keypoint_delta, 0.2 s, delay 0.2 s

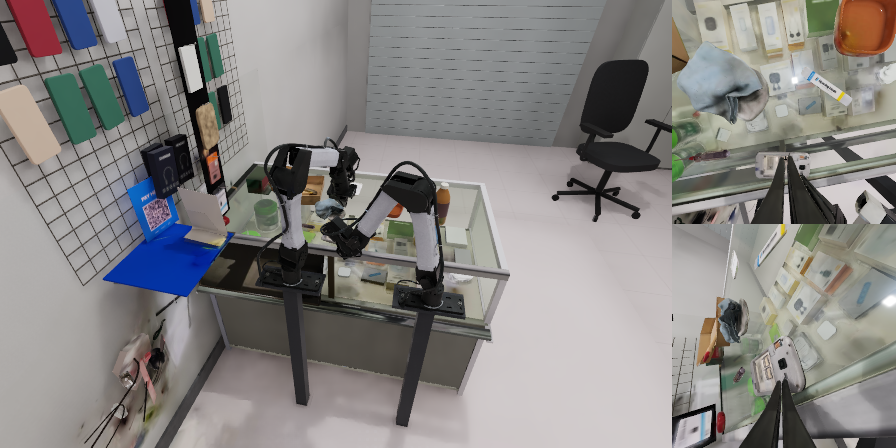R 29 823 1037, -6 58 81, 41 76 -51, 0. L 32 726 1153, 15 95 28, 93 -4 -37, 2. Camera 845, 0 58 81, 100 0 0

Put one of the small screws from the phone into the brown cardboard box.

R502504499500504497500503497 L474510557486494529494492523
